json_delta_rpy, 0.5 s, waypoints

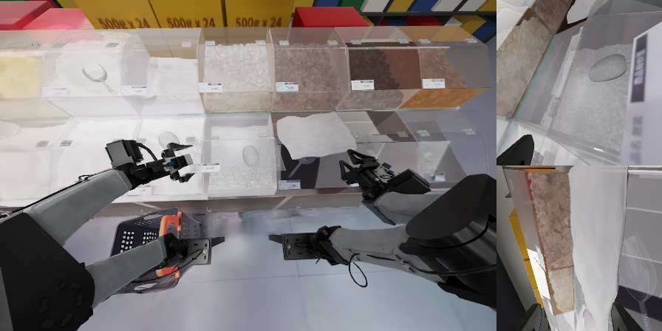R 295 -397 99, 95 15 -27, -27 -1 -96, 59. L 302 184 121, 52 -75 -41, -81 -28 -52, 88. Camera 52 -1 570, 43 -3 -90, -4 -100 1

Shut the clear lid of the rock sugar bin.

{"right": {"position": {"x": 0.0, "y": 0.1, "z": 0.2}, "grip": 0.65}, "left": {"position": {"x": -10.8, "y": 9.6, "z": -68.1}, "rotation": {"roll": 1.2, "pitch": -0.7, "yaw": 1.1}, "grip": 0.98}}
